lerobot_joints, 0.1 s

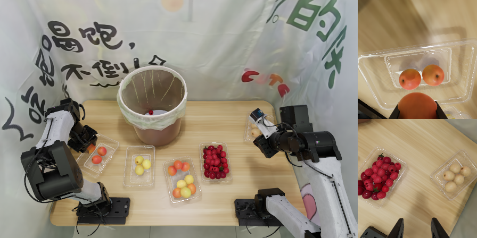R joints 7 51 66 -76 -7 -28, 189 -267 244, 47 18 -86, 56 -82 14, 34. L joints 21 83 59 -67 1 -37, 216 389 98, -3 -3 -100, 84 -54 -1, 34. Camera -152 21 898, 54 0 -84, 1 -100 1
{"right_j1.pos": 6.6, "right_j2.pos": 50.7, "right_j3.pos": 66.2, "right_j4.pos": -76.1, "right_j5.pos": -6.9, "right_j6.pos": -28.1, "right_grip.pos": 36, "left_j1.pos": 20.9, "left_j2.pos": 83.3, "left_j3.pos": 58.9, "left_j4.pos": -67.5, "left_j5.pos": 0.9, "left_j6.pos": -36.8, "left_grip.pos": 36}

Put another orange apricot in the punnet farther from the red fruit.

{"right_j1.pos": 6.6, "right_j2.pos": 50.7, "right_j3.pos": 66.2, "right_j4.pos": -76.1, "right_j5.pos": -6.9, "right_j6.pos": -28.1, "right_grip.pos": 36, "left_j1.pos": 22.9, "left_j2.pos": 84.6, "left_j3.pos": 61.5, "left_j4.pos": -67.4, "left_j5.pos": 0.6, "left_j6.pos": -36.3, "left_grip.pos": 31}
